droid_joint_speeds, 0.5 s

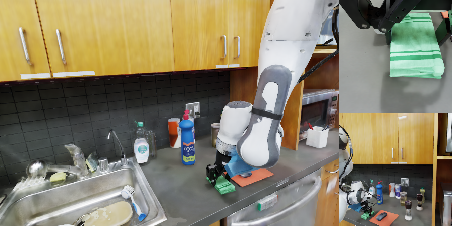R joints 55 21 -29 -150 -2 183 35, 449 180 18, 28 -2 -96, -9 -100 -1, 62. Camera -21 575 441, 90 -38 -21, -40 -91 -8

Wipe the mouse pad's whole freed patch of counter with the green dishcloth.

[-0.40, 0.20, 0.27, 0.40, 0.02, -0.16, -0.15, 0.75]
